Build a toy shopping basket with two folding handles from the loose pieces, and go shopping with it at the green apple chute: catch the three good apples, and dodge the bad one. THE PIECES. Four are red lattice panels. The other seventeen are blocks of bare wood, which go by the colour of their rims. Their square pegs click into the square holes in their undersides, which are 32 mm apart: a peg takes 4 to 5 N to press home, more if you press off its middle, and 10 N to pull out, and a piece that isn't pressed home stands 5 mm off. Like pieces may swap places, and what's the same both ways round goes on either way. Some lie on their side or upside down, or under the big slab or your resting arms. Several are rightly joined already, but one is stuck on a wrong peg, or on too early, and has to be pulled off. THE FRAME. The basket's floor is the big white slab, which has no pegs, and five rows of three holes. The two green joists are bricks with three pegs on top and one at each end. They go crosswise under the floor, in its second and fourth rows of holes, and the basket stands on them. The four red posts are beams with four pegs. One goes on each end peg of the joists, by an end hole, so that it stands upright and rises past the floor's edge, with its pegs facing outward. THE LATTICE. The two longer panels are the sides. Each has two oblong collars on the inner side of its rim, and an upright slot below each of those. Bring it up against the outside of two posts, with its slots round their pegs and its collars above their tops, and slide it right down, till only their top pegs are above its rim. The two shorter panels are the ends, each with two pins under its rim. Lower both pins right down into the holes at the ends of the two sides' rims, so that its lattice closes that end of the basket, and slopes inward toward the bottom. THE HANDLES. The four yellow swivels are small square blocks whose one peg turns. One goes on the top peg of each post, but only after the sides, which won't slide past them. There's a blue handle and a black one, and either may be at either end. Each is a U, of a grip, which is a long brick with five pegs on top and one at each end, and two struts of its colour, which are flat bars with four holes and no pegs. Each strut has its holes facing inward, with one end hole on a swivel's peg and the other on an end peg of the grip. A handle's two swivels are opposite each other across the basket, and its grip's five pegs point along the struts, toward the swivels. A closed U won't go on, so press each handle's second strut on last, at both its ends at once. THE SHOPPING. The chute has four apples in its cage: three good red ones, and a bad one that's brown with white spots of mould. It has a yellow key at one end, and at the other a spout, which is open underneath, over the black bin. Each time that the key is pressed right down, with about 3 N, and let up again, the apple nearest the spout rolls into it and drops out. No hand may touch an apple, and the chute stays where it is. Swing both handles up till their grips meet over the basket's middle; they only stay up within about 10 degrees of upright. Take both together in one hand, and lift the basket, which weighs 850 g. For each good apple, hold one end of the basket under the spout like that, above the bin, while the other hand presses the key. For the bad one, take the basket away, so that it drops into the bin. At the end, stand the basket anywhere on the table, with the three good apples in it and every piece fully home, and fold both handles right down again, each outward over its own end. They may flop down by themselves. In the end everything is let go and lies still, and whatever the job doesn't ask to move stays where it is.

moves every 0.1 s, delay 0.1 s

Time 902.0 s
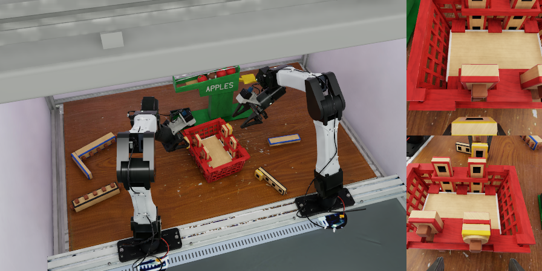C548 R536756501423551460455502589059 L491760479564571530545497411030

R483510493 L507503501
R483508495 L504503502502499502490
R486505499 L501502503502499502490
R488504501 L499501502502498502490
